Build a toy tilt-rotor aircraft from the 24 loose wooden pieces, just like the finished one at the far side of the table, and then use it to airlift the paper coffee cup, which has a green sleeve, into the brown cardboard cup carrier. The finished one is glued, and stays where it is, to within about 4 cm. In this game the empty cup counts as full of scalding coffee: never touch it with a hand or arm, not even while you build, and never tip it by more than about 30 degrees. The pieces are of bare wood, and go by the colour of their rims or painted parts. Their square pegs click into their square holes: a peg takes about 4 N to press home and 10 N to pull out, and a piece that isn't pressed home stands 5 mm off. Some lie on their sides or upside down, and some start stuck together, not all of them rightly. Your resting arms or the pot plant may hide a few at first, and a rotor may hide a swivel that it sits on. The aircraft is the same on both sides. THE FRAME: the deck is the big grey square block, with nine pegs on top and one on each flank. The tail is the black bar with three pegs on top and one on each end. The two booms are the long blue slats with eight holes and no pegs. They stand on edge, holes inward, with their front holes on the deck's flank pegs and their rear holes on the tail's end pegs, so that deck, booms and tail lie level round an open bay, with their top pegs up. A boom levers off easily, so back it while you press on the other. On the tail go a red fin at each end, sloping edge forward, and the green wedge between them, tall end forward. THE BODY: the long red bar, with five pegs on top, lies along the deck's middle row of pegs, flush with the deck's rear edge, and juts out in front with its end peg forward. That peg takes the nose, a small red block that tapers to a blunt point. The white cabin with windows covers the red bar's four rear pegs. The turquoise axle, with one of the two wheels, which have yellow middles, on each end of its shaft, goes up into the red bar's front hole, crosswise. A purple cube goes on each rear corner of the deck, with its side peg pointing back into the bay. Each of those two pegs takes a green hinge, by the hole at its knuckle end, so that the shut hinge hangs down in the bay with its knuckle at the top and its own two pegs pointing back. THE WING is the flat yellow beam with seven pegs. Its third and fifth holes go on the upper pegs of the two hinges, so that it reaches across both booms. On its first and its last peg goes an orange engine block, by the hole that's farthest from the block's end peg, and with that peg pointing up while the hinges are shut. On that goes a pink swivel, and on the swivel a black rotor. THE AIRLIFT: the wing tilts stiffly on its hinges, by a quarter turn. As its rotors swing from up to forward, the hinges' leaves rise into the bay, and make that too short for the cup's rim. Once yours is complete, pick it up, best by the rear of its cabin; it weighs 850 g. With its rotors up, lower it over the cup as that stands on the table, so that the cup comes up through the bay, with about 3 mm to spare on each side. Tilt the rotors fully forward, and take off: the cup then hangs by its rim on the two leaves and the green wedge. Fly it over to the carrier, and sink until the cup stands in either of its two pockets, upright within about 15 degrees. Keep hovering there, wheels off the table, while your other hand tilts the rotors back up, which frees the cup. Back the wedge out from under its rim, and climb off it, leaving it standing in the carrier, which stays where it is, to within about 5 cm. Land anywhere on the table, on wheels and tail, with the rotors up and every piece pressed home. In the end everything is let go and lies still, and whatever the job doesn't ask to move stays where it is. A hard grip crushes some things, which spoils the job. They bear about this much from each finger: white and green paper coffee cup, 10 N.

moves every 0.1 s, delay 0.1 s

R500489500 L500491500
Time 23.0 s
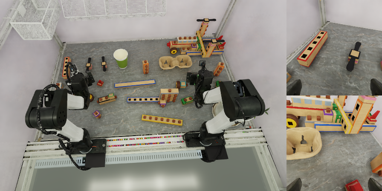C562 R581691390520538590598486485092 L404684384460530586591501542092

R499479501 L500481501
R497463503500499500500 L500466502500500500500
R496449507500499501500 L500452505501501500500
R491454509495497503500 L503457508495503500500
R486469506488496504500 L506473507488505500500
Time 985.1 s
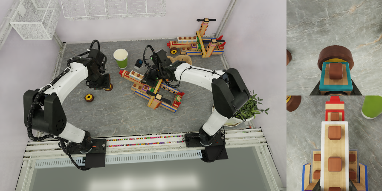C562 R497682371438574526541502591031 L448684361514597521599486498031

R485467509510497514490 L520480544534516501490
R486467509510497514490 L520476543534515501490
R486467509510497514490 L520472543535515501490
R486467509510497514490 L520468542536514501490
R486468509509497513490 L521464540536514501490
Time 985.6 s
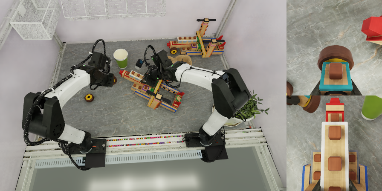C562 R497682371437573526541502591031 L452685371516588544597493478031

R485470509509497511490 L522459538537513501490
R485473509509497510490 L522455538538512501490
R488478508508498507490 L521451535539511501490
R492483508507500505490 L520448533539511500490
R496489507505501502490 L520443530540510500490
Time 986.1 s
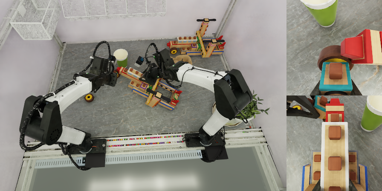C562 R494675373428564528538502593031 L457681379520572566592509462031

R500494506503501500490 L520439528541509500490
R502498503 L521434525542509500490
R502500502 L522428522543509498490
R502501501 L521429521537507496490
R502502501 L521431519532506493490
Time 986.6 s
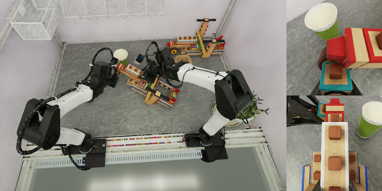C562 R494673374427562530538500592031 L457679381518559579588526460031

R502504500 L522433518527506491490
R502506499498501497490 L524427514532508491490
R503508497498501497490 L525429512531508491490
R503509497498501497490 L525430512529508490490
R503509497498501497490 L526430512527507490490
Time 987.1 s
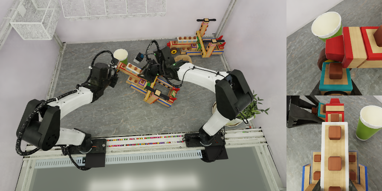C562 R493672375427561531538499592031 L456677382516554583587532462031

R503509498497501497490 L526431512526507489490
R503509498497501497490 L526431512525507488490
R503508498498501497490 L526431512525508488490
R502508498498501497490 L525432512524508487490
R502509498498501498490 L526427511531509489490
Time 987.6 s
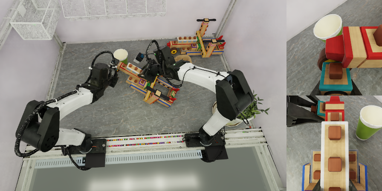C562 R493671375427561531538499592031 L457675382516551584586534462031

R502512499497501497490 L526431511530509489490
R502514499497501497490 L511432509529509490490
R501516499496501497490 L496434506526510491490
R501517499496501497490 L491435505525510491490
R503518501496502496490 L483437502524510493490
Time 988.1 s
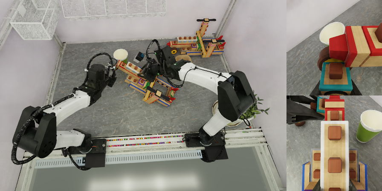C562 R493669373425559530536498593031 L452668382518542589585539465031

R505519503496503496490 L481450495521512496490
R505519504496503496490 L478462489517512499490
R504518501496501497490 L467491486511508505490
R503515497497500497490 L458513486505504508490
R503513495497499498490 L461522486503503509490
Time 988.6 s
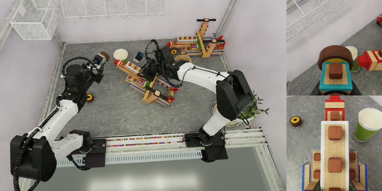C562 R493670375427560533540498592031 L443652376531520593581546463031

R504512494497499498490 L477529500501502506490
R504511494497499498490 L494536514500501503490
R503511493497498498490 L500539522
R503510493497498498490 L504539524498496499490
R502510494497498498490 L506532523500493497490
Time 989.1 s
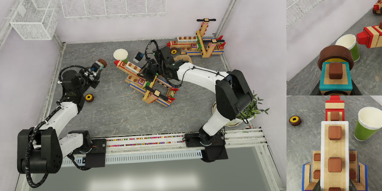C562 R493671375428561533540498592031 L442665378536526589576547455031

R502509494497498498490 L506525526502491496490
R502509494497498498490 L506530524500489495490
R502509494498498498490 L505532521500487494490
R502508494498498498490 L505531519500487494490
R501506495 L505532515500486494490
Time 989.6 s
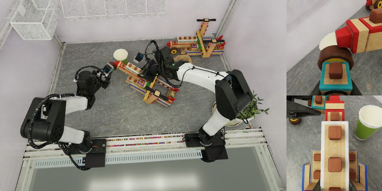C562 R493673375428562531539499592031 L455679385539527588577544453031

R501504496 L504533512500486494490
R499500498 L503531509501486493490
R498495500 L495521508501486494490
R497493501 L492516506502486495490
R497491503501501503490 L491512504502486495490
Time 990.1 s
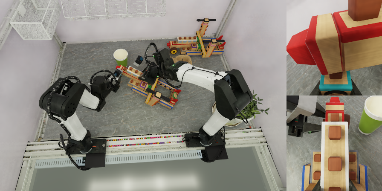C562 R494676373430566529538499593031 L462689386537527589580540455031

R497490504501501504490 L493518502500488495490
R497490504502501504490 L491520501498488496490
R496490503502501504490 L488518502499488497490
R496491503502501503490 L486514503499489497490
R497491503502501503490 L486510503499489498490
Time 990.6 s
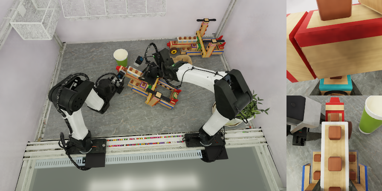C562 R494676373430566529538499593031 L466693385535526590582538457031

R497491504502501503490 L485504502499490498490
R497491504502501503490 L487501502499490498490
R497491503501501503490 L486499502499490498490
R497491503501501503490 L486498502499490499490
R497492503501501503490 L484502502498491499490
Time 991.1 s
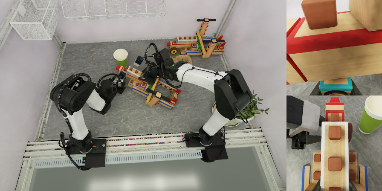C562 R494676373430566529538499592031 L468690385535524591583537458031

R497492503501500503490 L483507503497491500490
R497492502502500503490 L482511503497491500490
R497492502502500503490 L482511503497491500490
R497493501 L482510504497491500490
R498493501 L482510503497491500490
